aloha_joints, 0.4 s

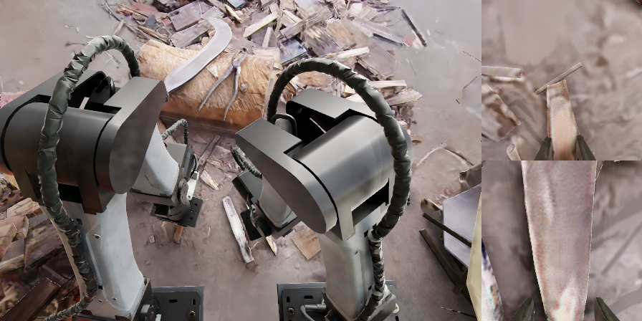R joints 33 124 24 17 2 13, 180 -57 12, 12 4 -99, 34 -94 0, 49. L joints -11 123 28 4 0 5, 196 133 15, -1 1 -100, -28 -96 0, 20. Camera 63 11 725, 36 -3 -93, -3 -100 2
[-0.192, 2.150, 0.494, 0.072, -0.001, 0.093, 0.22, 0.584, 2.168, 0.413, 0.305, 0.031, 0.235, 0.53]

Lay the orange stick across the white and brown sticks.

[-0.192, 2.000, 0.487, -0.070, -0.001, 0.094, 0.00, 0.559, 1.838, 0.461, -0.108, 0.012, 0.291, 0.53]
